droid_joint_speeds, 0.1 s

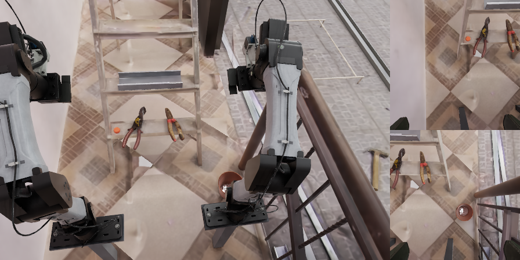R joints -12 76 97 -83 -6 -11, 273 -267 737, 48 1 -88, 1 -100 0, 92. L joints 12 77 99 -85 7 11, 273 270 741, 48 -2 -88, -1 -100 1, 92. Camera -255 4 1310, 55 -14 -82, -14 -99 7

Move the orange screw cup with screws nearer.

[0.03, -0.02, -0.99, 0.70, 0.08, 0.00, 0.00, 0.00, 0.00, 0.00, 0.00, 0.00, 0.00, 0.00]
